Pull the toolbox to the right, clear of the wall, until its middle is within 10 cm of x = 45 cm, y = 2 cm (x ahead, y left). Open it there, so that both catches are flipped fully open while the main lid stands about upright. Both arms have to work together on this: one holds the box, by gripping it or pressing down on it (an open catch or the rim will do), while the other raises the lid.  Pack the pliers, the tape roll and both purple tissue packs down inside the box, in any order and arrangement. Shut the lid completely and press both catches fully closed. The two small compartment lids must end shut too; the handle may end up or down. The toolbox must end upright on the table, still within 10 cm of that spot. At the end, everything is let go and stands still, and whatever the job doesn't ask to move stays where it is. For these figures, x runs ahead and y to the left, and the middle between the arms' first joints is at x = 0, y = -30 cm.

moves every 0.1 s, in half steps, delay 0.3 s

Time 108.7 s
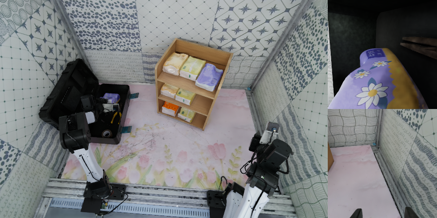C555 R610668336542535584591483462045 L415723420528550582502585447045

L507528485488500495490
L507528485488500495490
L507528485487500493490
L507528485487500493490
L507528485487500493490
L507528485487500493490
L507520489490500495514
L506512494490502495506
L506508498490502497527
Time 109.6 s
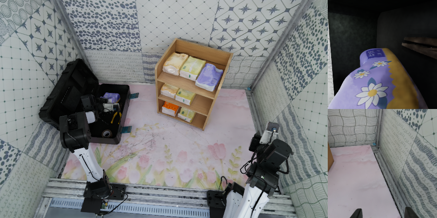C555 R610668336542535584591483462045 L415723420528550582502585447044

L500492504494500498520
L498484504494500500527
L495454516502502506515
L493452511499502508508
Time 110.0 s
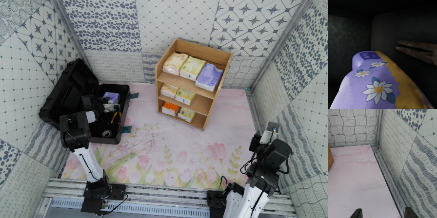C555 R610668336542535584591483462045 L416729418530557576504579439074

L492462499493502509500
L491462493489502511500
L491464487487504511500
L491462481487504511500
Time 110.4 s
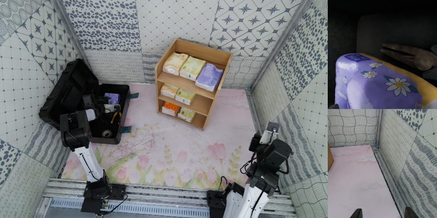C555 R610668336542535584591483462045 L417729417531563571506573432089

L490460479489504511500
L490448479491504511500
L490436479493504511500
L491410485499504510500
